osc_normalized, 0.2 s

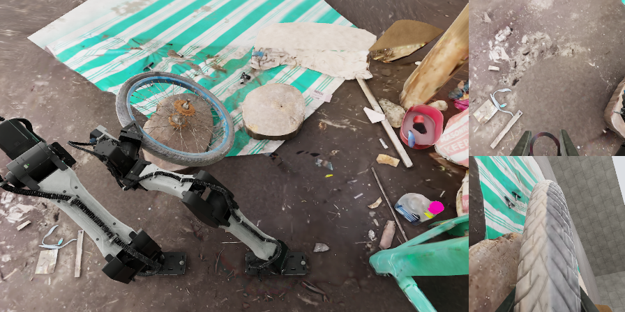R 401 285 228, 99 4 -15, 15 -43 89, 42. L 184 416 357, 41 48 -78, 76 -65 0, 24. Camera -146 -44 981, 50 -2 -86, 0 -100 2

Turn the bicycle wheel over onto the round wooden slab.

[0.003, -0.061, 0.099, 0.056, -0.034, -0.056, 1.00, 0.000, 0.000, 0.000, 0.000, 0.000, 0.000, 0.71]
